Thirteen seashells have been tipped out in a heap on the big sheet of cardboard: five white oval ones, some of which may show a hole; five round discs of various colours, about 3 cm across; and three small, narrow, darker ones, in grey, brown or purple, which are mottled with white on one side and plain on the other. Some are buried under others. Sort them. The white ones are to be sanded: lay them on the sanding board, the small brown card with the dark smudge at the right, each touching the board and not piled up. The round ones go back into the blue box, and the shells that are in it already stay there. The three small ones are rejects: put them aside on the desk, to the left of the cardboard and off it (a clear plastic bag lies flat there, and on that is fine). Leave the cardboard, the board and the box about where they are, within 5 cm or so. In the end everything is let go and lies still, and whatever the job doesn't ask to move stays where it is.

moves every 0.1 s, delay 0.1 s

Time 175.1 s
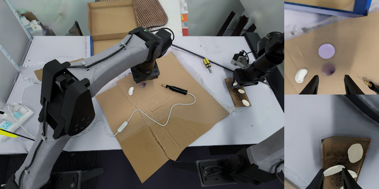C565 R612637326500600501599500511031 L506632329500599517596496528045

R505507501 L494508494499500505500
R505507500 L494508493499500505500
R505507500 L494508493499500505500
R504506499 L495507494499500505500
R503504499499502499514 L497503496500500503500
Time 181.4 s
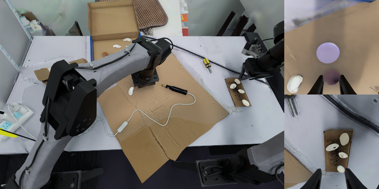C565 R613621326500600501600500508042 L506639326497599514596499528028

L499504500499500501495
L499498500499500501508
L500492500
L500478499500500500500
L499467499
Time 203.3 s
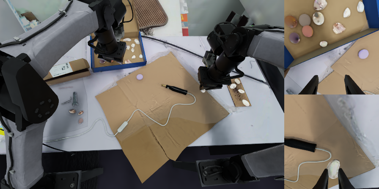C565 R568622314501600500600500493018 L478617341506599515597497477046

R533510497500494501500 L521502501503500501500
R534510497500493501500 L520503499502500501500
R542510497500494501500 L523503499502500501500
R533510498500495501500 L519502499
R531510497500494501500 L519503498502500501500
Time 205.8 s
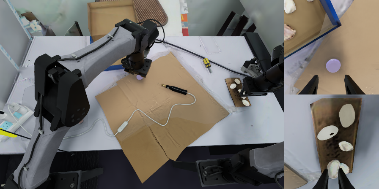C565 R615633313503600503600497503018 L500632336506599513594499466046

R499523495497500503500 L502504502
R499522495497500503500 L503500503
R499522494497500503500 L503499503
R498522493497500504500 L502499502
R499518494497500503500 L502499501
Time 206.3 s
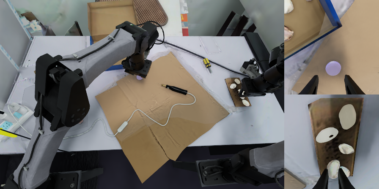C565 R615636313502600503600498503018 L500634336506599514594499466046

R500509498499500502514
R500502502501499501510 L500497501
L500497501
L499497501
L500496501
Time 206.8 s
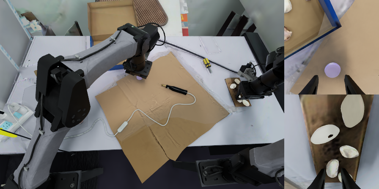C565 R615639312501600501600499504028 L501635336505599515594500467046

R498500499 L500496501
R498500499 L500496501
R498500499 L500496501
R498500500 L500496501
R498500500 L500496501
L500496501
L500496501
L500496501
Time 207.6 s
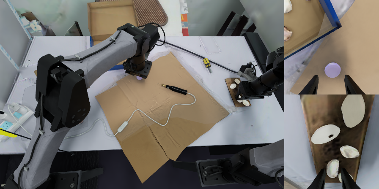C565 R615639312501600501600499504028 L501635336505599515594500467046

L500496501
L500496501
L500496500
L501497500
L500497500
L500497500
L500497500
L501497500
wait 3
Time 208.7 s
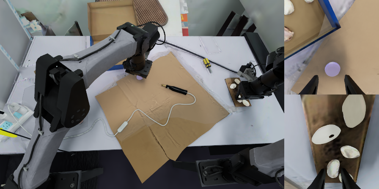C565 R615639312501600501600499504028 L501634336506599516594500467046

R500488499 L500506500
R500476499 L501512499
R500465500 L500516499
R501454503 L500520499
R502448504503500498500 L501519500
R501447501 L501518501
R499460499 L501515500
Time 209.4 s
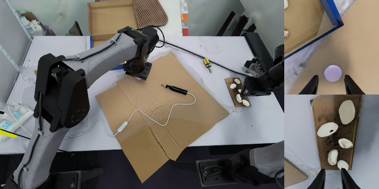C565 R615630312500600500600500504028 L501637336506599516594500467046

R498473497 L501513500
R498483497 L501510500500500500495
R499485499 L500509499499500500495
R500485501 L500509498499500500495
R501485502 L499509498499500501495
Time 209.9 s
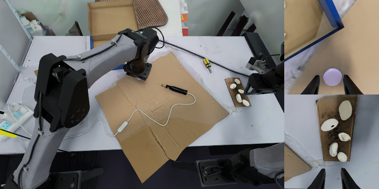C565 R615625311499600498600501504028 L501639336506598516594500467042

R501486503 L499509498499500501495
R501490503 L500506499499500500495
R501496502 L500506499499500500495
L500506498499500501495
L500506498499500501495
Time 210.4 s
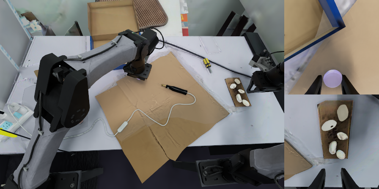C565 R615622312501600501600499504028 L501639336506598517594500467033

L500505498499500501495
L499505498499500501495
L499505498499500501495
L499505498499500501495
L499505498499500501495
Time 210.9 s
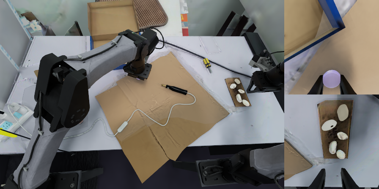C565 R615622312501600501600499504028 L501639337506598517594500467028

L499499498499500501508
L499494498
L499479498
L499464499500500500500
L500459500
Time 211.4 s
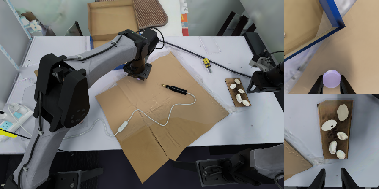C565 R615621312501600501600499504028 L501638337506598517594500467028

L491459505501500499500
L482462507
L478464508500500500500
L482469507
L480477508
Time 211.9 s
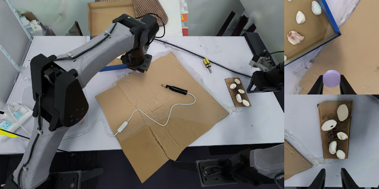C565 R615621312501600501600499504028 L500627339507598519595499468028

L482480507501502499500
L484479509502503499500
L485480508502503498500
L487479507502503498500
L489479506502503498500
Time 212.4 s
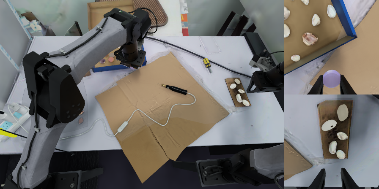C565 R615621312501600501600499504028 L494626342506598518595500469028

L490478506502503498500
L490477506503502498500
L490476507503502497500
L492476506503502497500
L495476504503502497500
